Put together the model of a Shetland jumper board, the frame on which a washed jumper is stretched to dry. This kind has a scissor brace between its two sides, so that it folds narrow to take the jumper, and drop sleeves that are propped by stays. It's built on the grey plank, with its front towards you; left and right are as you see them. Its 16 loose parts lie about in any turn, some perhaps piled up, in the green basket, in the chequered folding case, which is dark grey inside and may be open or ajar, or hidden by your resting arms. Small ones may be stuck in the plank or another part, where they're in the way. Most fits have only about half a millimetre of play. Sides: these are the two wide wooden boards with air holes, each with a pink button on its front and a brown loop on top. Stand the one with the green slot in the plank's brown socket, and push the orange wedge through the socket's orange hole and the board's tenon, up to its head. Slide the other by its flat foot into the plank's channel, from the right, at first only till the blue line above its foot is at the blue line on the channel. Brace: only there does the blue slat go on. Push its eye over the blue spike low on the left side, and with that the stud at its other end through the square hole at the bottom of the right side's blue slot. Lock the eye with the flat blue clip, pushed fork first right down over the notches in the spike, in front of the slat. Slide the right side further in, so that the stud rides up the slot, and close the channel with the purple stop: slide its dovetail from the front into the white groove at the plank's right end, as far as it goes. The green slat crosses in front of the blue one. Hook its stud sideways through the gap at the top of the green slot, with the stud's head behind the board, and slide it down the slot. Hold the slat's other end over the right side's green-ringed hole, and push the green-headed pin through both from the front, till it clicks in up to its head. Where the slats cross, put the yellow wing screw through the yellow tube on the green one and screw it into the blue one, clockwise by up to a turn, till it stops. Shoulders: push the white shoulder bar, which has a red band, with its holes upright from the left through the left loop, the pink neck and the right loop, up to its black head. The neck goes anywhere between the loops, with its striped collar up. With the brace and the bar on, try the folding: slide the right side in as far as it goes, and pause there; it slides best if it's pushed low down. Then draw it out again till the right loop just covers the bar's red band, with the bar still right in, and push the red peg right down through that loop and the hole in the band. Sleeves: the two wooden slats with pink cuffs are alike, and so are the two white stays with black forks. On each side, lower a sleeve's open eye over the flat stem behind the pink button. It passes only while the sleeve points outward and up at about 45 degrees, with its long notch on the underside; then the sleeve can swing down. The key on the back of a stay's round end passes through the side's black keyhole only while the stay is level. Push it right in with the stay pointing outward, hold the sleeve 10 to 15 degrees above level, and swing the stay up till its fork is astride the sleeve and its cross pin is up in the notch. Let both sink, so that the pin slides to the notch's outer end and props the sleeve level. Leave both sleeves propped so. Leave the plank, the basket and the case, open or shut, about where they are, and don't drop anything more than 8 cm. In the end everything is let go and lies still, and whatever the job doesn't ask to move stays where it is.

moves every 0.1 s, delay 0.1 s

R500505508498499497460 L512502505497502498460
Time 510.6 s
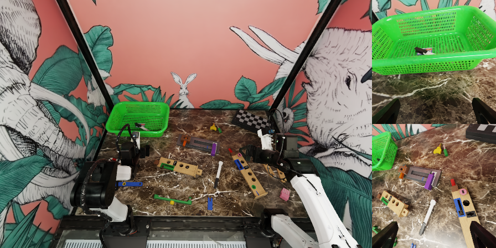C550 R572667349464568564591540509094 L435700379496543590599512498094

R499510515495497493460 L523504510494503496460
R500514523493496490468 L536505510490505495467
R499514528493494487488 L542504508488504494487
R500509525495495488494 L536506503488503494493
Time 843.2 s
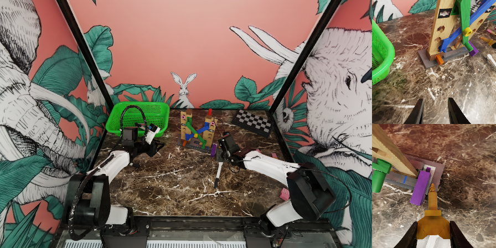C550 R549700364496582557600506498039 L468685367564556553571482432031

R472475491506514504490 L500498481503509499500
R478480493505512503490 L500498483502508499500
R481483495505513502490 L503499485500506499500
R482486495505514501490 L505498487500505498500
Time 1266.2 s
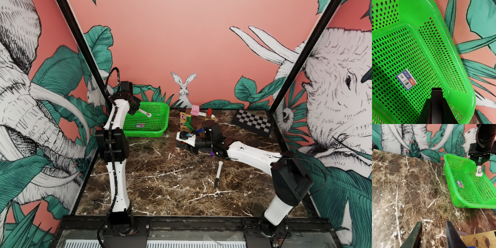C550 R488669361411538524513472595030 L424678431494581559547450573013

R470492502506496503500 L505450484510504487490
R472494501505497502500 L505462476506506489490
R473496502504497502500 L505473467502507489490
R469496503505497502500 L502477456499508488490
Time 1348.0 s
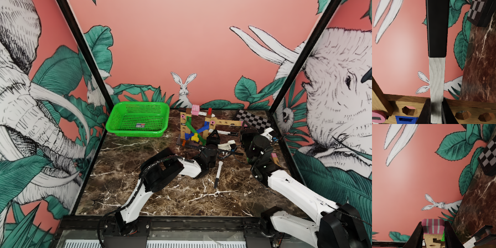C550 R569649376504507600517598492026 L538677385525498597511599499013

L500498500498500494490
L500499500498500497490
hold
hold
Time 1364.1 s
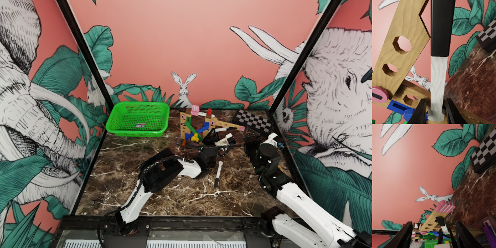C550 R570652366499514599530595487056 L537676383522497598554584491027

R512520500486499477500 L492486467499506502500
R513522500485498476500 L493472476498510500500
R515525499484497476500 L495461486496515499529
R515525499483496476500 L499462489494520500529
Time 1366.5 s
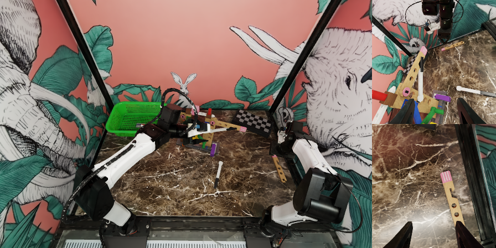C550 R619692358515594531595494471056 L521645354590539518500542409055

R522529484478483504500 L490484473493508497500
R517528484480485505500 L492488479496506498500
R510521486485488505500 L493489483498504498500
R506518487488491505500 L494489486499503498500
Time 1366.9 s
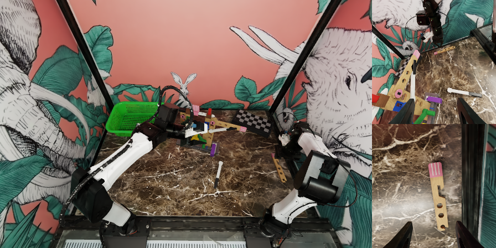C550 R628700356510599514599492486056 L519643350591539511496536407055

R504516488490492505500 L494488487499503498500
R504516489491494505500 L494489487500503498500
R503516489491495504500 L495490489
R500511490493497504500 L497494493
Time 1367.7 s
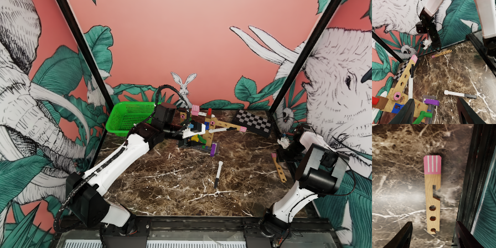C550 R632706354506600506600494498056 L518639346593537508494536407055

R500515492495500503500 L500502502
R500511493496500503500 L500502502
R499508492496501502500 L501502501
R498507492496501503500 L501502501
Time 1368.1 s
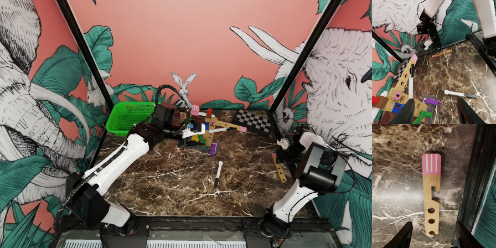C550 R633708354505600504600495499056 L518639346593537508494536407055

R497507492496501503500 L501502501
R497507492496501503500 L501502501
R497507492496502503500 L501502501
R496506493496501502500 L501502501
R496504494497501502500 L501502501
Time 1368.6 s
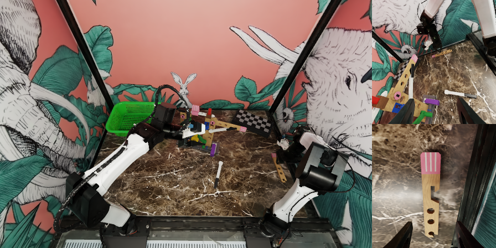C550 R633709353505600503600495499056 L518639346593537508494536407055

R497502495 L501502501
R497502496 L501502501
R498502497
R498502498
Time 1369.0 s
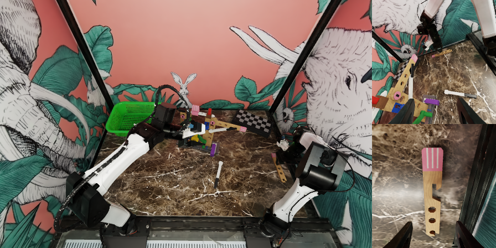C550 R632709353504600501600496499056 L518640347592537508494536407055

R499501498
R499502498
R499501499
hold
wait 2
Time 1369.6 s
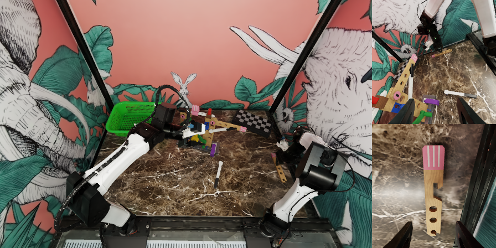C550 R632709352503600501600497498056 L518640347592537508494536407055

R500509500
R500516500
R501520501500500501500
R502518504
R504513506
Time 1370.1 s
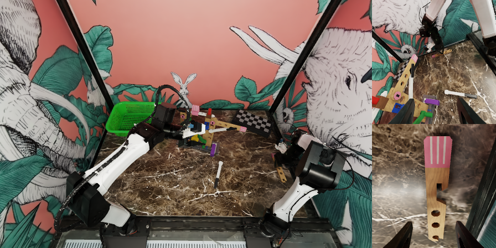C550 R631714351501600498600499498056 L518640347593537508494536407055

R504510506
R504509506
R504507505
R503508504
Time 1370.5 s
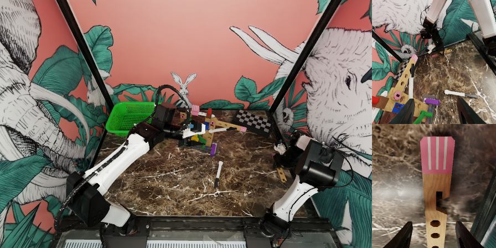C550 R631718351501600499600499498056 L518640347592537508494536407055

R503508504
R503507504
R503504504
R503501504
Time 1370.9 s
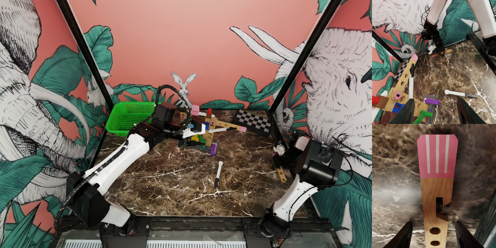C550 R631720351501600499600499498056 L518640347592537509494536407055

R503500504
R503500504
R503500504
R502500503
R502500503
R502500503
R501500502
R501500502
R501500502
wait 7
R501500501500500499460
R501500501500500499460
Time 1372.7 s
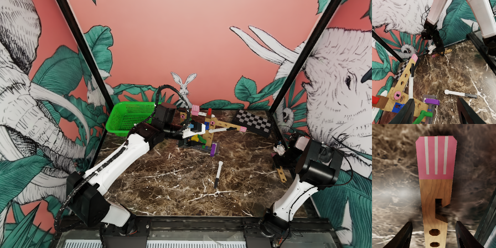C550 R631720352501600500600499498047 L518640347592537509494536407055

R501500499499500499462
R499500497498500500473
R499500497498500500473
R499500497498500500473
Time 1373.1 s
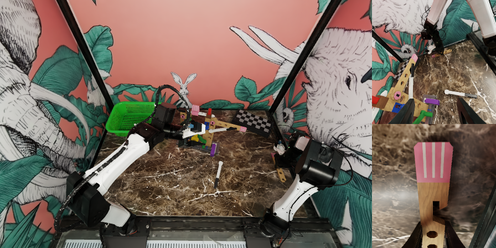C550 R632720353502600502600498498028 L518640347592537509494536407055

R500500497
R500500497
R501500498
R501500498
R501500498
R500500498
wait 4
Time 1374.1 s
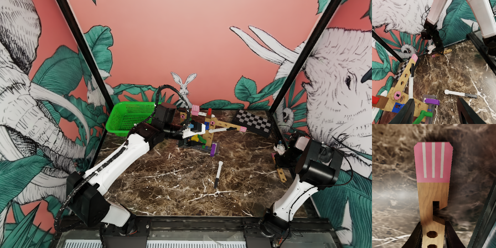C550 R632720352503600501600497498028 L518640347592537509494536407055

hold
R498492499500499501490 L511505501499501500488
R496483500 L523510502498501499488
R492478499503496502490 L527512504499501499493
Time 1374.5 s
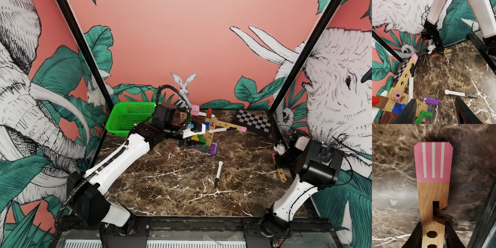C550 R632720352503600500600497498028 L519641347592537508494536407047

R488475501507494503490 L527509503
R482471502512491504490 L516502504
R476468503515488505490 L508496504500498498500
R468468503518484507490 L503495504
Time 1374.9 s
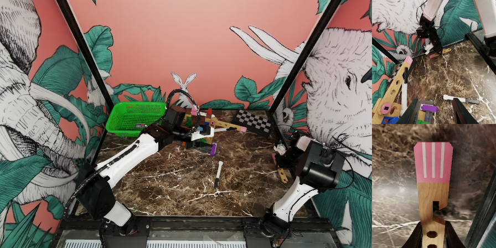C550 R630716350502600501600498502028 L526645347592538506492535407044

R462469504520481509490 L501496503
R456470505522479509490 L501496502
R454469508524477509490 L501497502
R452469510525476509490 L501497502
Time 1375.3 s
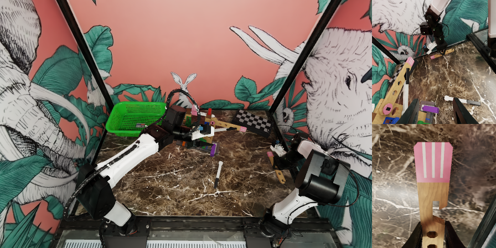C550 R621709348495599513599503517028 L527645347593537506493535407044

R451468511526476510490 L501497501
R449469510525476511490 L500497501
R448468510524477511490 L500497500
R458474510520482509490 L500497500
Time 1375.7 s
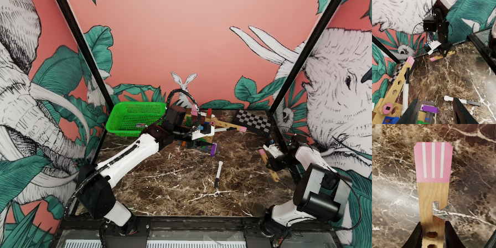C550 R607702348482594529592506540028 L527645348593537507493534406044

R458473509519482509490 L500497500
R456472509519481510490 L500497500
R461474508517483510490 L500497500
R458471508518482511490 L500497500
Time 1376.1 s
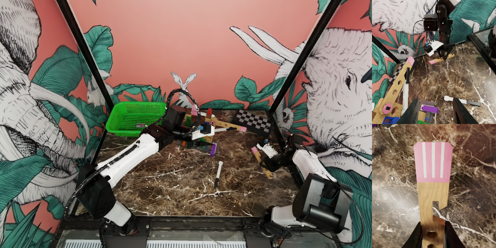C550 R598698349473590535585506552028 L527645348593537507493534406044

R455470507518481512490 L500497500
R459473506516484510490 L500497500
R457470507517482511490
R455469508518481512490
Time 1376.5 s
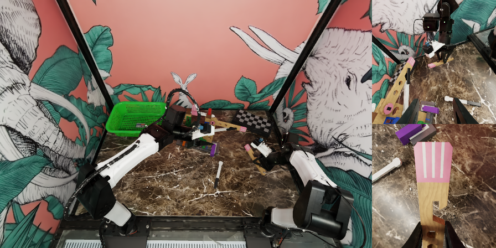C550 R587692350461583539575505565028 L527644348593537507494534406044

R462472508516484511490
R460468510518482512490
R459464512520481513490
R453460515523477514490
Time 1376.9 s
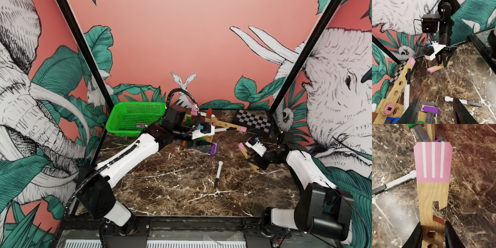C550 R579689351450578538566505575028 L527644348593537507494534406044

R452457517525476514490
R453455518526476515490
R453457517525475515490
R454457514524475516490
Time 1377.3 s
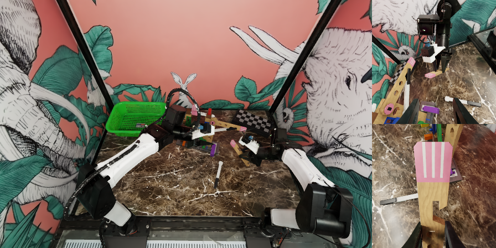C550 R567683355436567538550499587028 L527644348593537507494534406044

R455456511525475516490
R457456506525476516490
R460457502524477516490
R469462500520482513490
